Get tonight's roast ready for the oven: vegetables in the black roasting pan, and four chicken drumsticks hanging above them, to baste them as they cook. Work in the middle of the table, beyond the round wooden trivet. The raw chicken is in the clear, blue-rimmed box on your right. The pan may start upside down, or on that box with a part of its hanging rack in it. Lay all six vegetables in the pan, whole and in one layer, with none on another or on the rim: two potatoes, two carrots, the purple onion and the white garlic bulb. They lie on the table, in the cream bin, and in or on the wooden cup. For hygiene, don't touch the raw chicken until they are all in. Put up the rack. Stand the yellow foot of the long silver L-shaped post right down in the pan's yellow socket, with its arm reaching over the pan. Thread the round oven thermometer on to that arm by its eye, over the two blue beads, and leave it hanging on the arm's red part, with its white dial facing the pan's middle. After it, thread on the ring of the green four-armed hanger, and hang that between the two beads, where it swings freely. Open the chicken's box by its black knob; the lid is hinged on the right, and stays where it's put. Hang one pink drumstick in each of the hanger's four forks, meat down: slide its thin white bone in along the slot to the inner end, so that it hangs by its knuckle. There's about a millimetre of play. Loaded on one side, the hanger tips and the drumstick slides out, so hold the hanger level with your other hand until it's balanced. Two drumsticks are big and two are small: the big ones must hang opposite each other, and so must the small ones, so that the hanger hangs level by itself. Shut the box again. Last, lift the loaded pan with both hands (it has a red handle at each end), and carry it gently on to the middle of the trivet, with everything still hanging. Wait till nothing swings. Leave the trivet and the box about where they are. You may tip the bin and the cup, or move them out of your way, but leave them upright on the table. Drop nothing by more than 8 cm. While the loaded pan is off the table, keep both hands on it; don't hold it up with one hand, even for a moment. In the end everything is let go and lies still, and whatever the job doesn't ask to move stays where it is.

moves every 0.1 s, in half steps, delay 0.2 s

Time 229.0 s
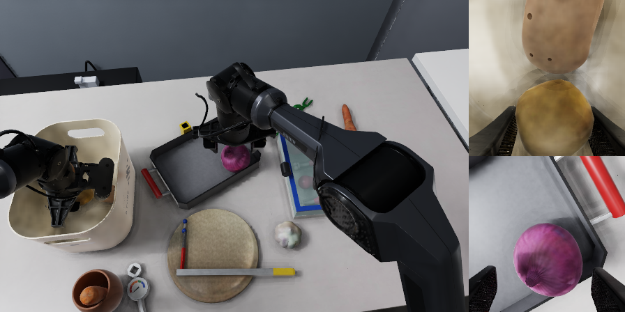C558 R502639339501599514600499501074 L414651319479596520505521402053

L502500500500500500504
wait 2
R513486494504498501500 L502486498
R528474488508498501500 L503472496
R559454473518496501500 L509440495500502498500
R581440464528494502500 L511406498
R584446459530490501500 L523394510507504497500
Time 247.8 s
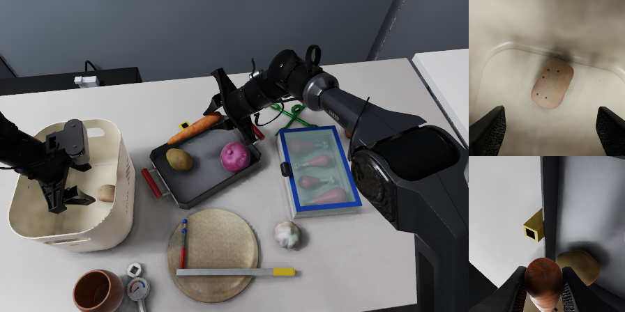C558 R490633355434574512541550424027 L425636317530595512534501406072

R522556524460518500500
R513542506470510497500
R507542493478504497500
R504538488484500497500
R502538488486498496500
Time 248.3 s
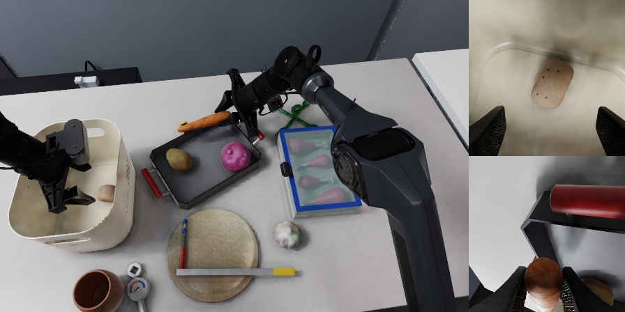C558 R494643362434575505530532410027 L425636317530595512534501406072

R502534488486498496500
R502528486488498496500
R503520484490498498500
R501516484492496499500
R500518486492496497500
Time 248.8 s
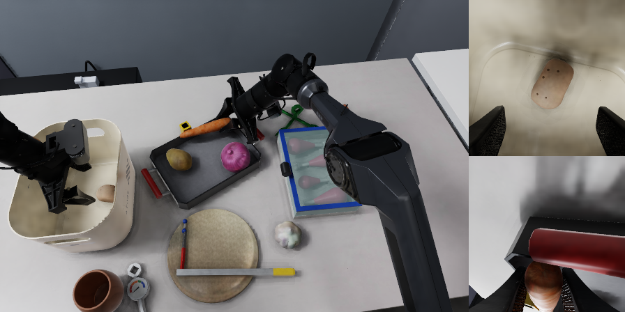C558 R494649362435576503529528409027 L425636317530595512534501406072

R500522486490496496500
R500528486490498496500
R501526484490498496500
R503522484490498496500
R501516484492498497500
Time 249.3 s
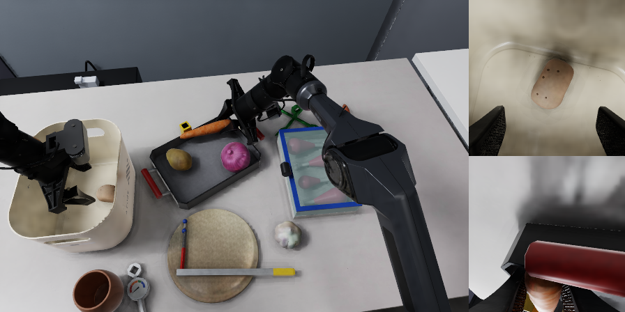C558 R494651362435576501530527409027 L425636317530595512534501406072

R500506486494498497514
R500504486494498499509
R500504486494496499505
R500504488494498499500
R500504490
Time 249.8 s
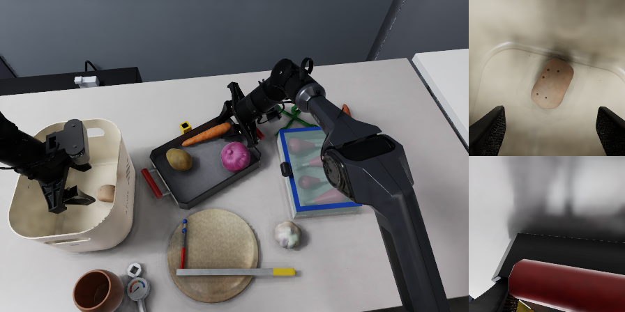C558 R495653362436577500530526408037 L425636317530595512534501406072

R499502492
R499502494
R499502494
R499502496
hold
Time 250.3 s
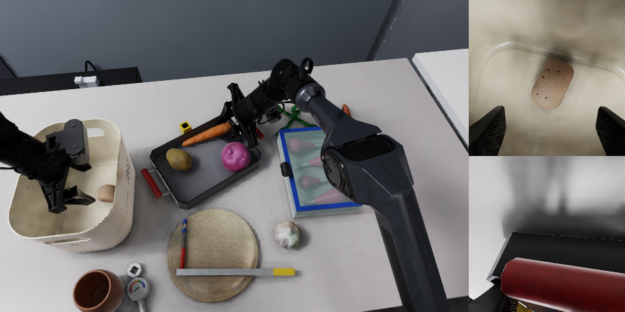C558 R495653361436577499531524408037 L425636317530595512534501406072

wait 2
R500490500 L504510501501504496500
R502480498502500500500 L508520501501510492500
R504458499504500501500 L516540503503522484494
R504440501506498503500 L520552503505526481494
R503440505508500503500 L518546503505524483493
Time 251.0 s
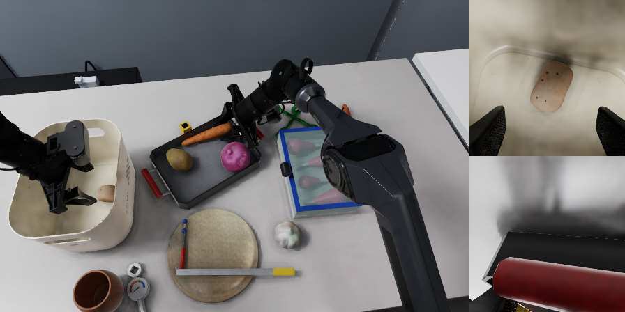C558 R495652360436577498531523408037 L426639318534593511529500404070

R503452507506500503500 L516542503504518486491
R505466507 L514536502504512490493
R507474507 L514532502503508492500
R507474509 L512530502503506494500
R506472511506502501500 L508526499501504496500
